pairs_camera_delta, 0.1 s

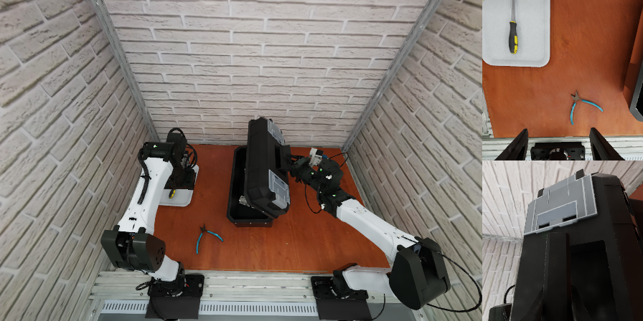R 182 -9 768, -56 -56 61, 22 61 76, 22. L -217 101 735, -2 50 86, 100 3 1, 59. Camera 884, 2 -64 -77

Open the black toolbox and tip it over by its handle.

R: position x=+20 y=-5 z=-26 rotation rx=+6.2 ry=-16.1 rz=+7.5 grip=-22 | L: position x=+0 y=+0 z=+0 grip=-1
